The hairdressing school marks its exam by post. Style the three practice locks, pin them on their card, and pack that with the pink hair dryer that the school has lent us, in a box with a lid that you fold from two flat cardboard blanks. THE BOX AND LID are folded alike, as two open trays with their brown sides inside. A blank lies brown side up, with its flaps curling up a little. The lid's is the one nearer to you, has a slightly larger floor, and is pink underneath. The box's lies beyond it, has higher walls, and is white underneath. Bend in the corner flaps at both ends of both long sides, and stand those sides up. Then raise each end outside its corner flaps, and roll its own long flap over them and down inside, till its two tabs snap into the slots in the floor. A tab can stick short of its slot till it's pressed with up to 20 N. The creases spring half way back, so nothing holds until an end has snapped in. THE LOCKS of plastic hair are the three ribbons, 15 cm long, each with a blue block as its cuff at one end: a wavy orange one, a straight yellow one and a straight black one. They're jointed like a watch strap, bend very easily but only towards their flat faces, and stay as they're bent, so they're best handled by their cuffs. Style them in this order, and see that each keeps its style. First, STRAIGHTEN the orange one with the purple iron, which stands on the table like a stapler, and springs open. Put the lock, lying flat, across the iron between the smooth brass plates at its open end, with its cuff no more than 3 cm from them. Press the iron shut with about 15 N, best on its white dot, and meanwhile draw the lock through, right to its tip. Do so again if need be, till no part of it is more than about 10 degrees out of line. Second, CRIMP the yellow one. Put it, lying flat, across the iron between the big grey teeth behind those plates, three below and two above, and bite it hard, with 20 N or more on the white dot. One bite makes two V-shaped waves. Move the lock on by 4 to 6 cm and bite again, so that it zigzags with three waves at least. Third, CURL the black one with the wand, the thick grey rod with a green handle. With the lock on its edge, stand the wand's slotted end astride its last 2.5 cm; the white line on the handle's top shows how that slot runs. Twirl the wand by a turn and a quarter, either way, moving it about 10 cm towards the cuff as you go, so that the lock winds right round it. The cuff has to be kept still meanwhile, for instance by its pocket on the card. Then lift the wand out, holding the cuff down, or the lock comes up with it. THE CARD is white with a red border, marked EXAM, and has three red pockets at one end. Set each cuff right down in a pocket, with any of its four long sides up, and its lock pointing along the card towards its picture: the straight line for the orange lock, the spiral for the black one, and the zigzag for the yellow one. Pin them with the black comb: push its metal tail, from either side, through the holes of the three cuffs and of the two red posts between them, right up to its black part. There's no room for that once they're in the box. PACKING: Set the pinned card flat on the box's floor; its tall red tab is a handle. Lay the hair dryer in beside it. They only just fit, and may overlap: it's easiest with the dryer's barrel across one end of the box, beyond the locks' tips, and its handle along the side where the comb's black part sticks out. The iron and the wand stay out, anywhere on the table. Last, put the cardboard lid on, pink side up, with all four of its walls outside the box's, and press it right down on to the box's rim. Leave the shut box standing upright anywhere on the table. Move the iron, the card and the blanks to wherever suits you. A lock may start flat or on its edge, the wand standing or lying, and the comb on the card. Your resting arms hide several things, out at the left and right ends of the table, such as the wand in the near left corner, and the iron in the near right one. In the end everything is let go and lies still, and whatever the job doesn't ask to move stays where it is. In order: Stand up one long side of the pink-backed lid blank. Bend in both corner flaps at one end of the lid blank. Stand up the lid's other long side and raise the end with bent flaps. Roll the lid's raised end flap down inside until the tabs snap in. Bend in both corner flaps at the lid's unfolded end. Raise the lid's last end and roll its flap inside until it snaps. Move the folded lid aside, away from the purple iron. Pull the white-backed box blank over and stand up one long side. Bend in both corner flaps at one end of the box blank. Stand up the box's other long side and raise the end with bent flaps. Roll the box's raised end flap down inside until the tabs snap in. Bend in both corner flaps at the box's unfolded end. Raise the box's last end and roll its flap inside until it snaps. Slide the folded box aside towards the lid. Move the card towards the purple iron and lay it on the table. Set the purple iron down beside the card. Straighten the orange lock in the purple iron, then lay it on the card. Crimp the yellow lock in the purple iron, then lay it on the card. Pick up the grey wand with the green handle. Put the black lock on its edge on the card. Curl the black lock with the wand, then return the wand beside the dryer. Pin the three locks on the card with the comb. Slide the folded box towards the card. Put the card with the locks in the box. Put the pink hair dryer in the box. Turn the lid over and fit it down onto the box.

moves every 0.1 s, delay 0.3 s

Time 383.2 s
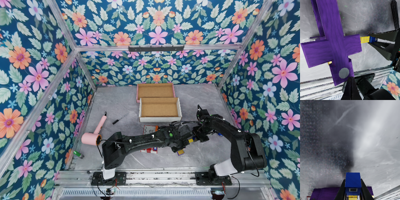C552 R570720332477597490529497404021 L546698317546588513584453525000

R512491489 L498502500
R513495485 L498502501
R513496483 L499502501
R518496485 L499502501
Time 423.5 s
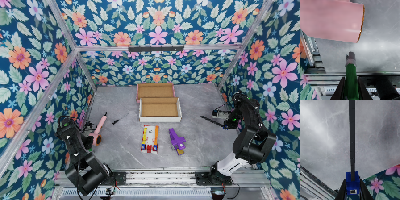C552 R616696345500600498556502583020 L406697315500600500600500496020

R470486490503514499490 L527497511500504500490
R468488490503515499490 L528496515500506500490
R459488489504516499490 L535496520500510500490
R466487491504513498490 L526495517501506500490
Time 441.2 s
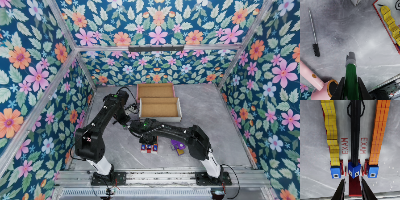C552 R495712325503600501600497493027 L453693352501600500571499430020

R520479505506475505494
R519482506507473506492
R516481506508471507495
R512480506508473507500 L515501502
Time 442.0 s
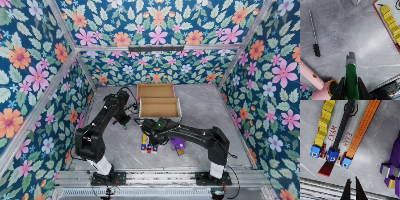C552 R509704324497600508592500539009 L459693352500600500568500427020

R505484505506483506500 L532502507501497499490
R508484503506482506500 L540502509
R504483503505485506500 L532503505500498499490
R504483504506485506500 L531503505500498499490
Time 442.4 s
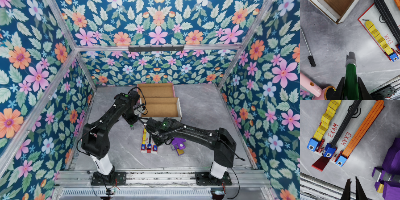C552 R513704325494599510585500553009 L470694354500600500566500425020

R505485504506484506500 L532502506
R508486503506482505500 L540502508500498499490
R504484503505486505500 L533503505
R503484503506485506491 L531504503
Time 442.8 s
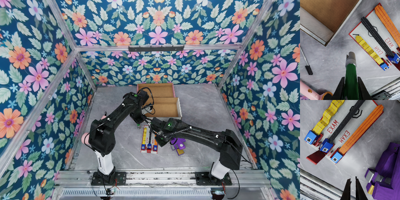C552 R516703325491599512578499562009 L479694356500600501565500424020

R504485502506484506491 L531503503499498501490
R508486502506482505500 L539503506
R504484503505486506500 L530504503
R505484503507482506500 L515504499
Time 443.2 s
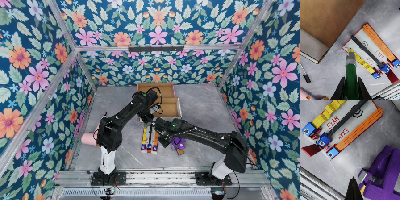C552 R519702326489598514569497572000 L491695358501600501564500423020

R508485502508478506500 L499502497498497501490
R513484502509474505500 L496500500498496500490
R513482503510472506500 L497500502499497500490
R512482502511470506500 L497500502499497500490
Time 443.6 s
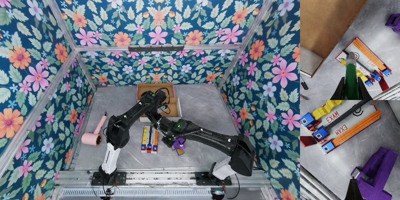C552 R525701327486597518555493583000 L500696358501600501562500422020

R512484501511469505500 L497500502500497500490
R511484501511469505500 L497501502499497500490
R510484501512469505500 L497502502499497500490
R511484501512469504500 L497501502499497500490
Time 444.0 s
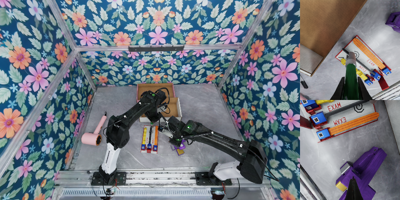C552 R532699328481596523534485593000 L500696358501600501562500422020

R511484500512469504500 L497501502500497500490
R510484501513469504500 L498501502500497500490
R510485500513468504500 L498501503
R509485499513469503500 L498502502
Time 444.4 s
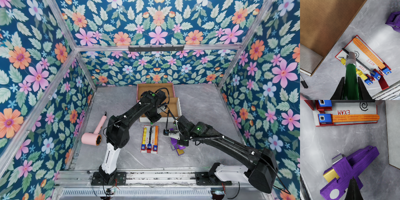C552 R539697329476593527509475596000 L500696357501600500562500422020

R506485499512472504500 L498501502
R503486498510475504500 L498501502
R498488497507481504500 L498502502
R496489497506484504500 L498501502
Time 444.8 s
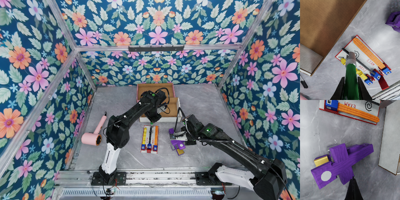C552 R545695329471591530489466593000 L500696357501600500562500422020

R497490497505485505500 L498502502
R500490498505486505500 L498502502
R500488498506486505500 L498502502
R499488497506485505500 L498502502
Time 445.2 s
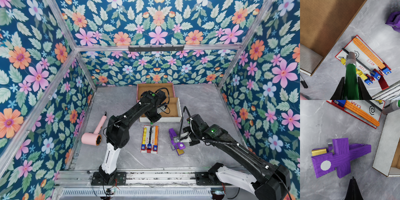C552 R547695329468590530475462589000 L500696357501600500562500422020

R496489496505488505500 L498501502
R494490496503491505500 L498501502
R492491496502493505500 L499501502
R492491496501495505500
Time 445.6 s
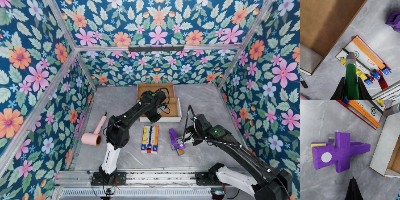C552 R550694330465588531467457584000 L500696358501600500563500422020

R493491496501496506500
R493491496500496506500
R493491496500496506500
R493491497500497505500
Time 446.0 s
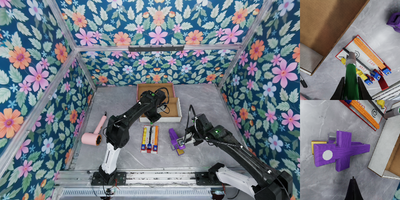C552 R550694330465588531465457583000 L500696358501600500564500423020

R493491497500497505500
R493491497500497505500
R493491497501497505500
R493491497501497505500
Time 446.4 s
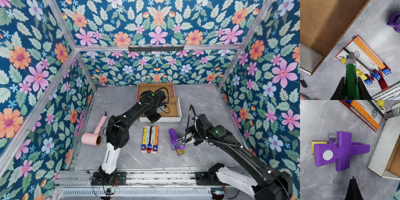C552 R550694330464588531464457583000 L500696358500600500564500423020

R493491497500497505500
R493491497500497505500
R493491497500497505500
R493491497500497505500
R486493496497504507514 L498492499
R480494496493511508508 L497485497
R477496498491517508510 L482483496500497500490
R477496501490520507500 L466485494499494500490
R481493506493520506500 L460488492498493501490
R483491508494521506506 L456485492500492500490
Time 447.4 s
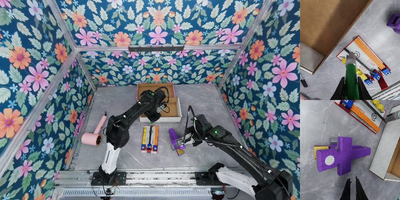C552 R546695327462589526470461587009 L500694359501600501565500424020

R483491508494521506506 L459483492502492498490
R483493508494520506500 L460485491502493498490
R482493507494520506506 L460487491502492498490
R481493507495520506506 L458489492502491498490
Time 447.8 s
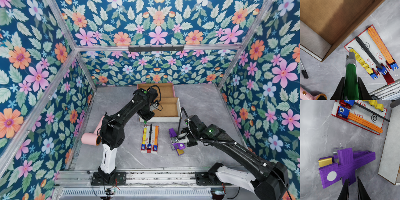C552 R541696326464590523488471595017 L484694358499600498574500432020

R481492507495520506500 L460491491502492498490
R481492508495520506505 L460491489502492498490
R481492508495521506505 L461491489503492498490
R481492508495520505500 L462492489502492498490
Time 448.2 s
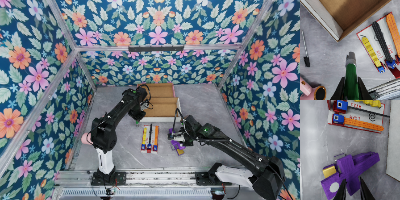C552 R537697326465591521504479598024 L470692357499600498582500443020

R478493507494522506500 L476493491502496498490
R476494508492524506500 L491494493
R474495507491526506505 L500495494502503498490
R473495507491528506505 L504495493502503498490
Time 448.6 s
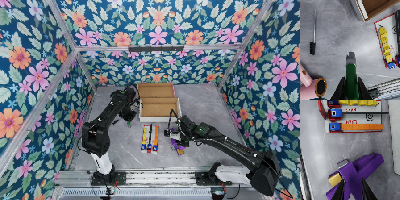C552 R532698326467592519521488597027 L457692356499600499588500453020

R473494506491529506500 L503494493501503499490
R473494506491529506500 L503494492501503499490
R473494507491529506500 L503493492501503499490
R473495506491529505500 L503493492501503499490
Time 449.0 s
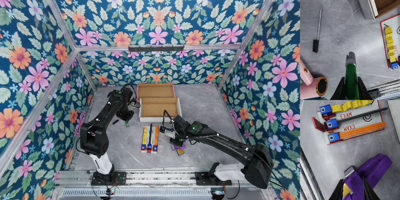C552 R526699325468594515540499591032 L457692357499600499588500453020

R474496506491529505500 L503493492501503499490
R474496505491529504500 L503493492501503499490
R475497505491530504500 L503493492501503499490
R474497504490530504500 L502494493501503499490
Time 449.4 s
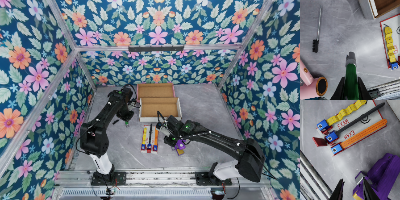C552 R519700325469594513562510578032 L457692356499600499588500453020

R475497504490529503500 L501497494
R475497504490529502500 L500500496
R475498503490529502500 L500502497
R476499501490529502500 L500502497
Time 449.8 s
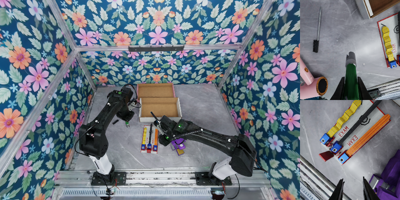C552 R511701326471595509581520555032 L458690355500600502587501451020

R477500501490529501500 L500502497
R477499501490529501500 L500502497
R477500501491527501500 L500502497
R479501500491526501500 L500501498
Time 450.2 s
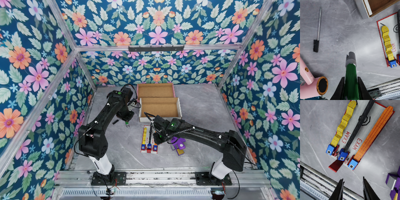C552 R506702325472596507591524534032 L458690355500600501587501451020

R481504500492523501500 L500501498
R483506500493521501500
R485509501494518500500
R484512501495515501500
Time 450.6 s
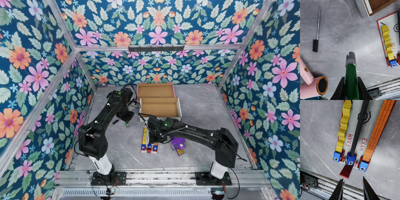C552 R499704325474596504596526507032 L458690355500600501587501450020

R486513502497511502500
R488513502499507502500
R490512502500505502500
R494511500501503501500
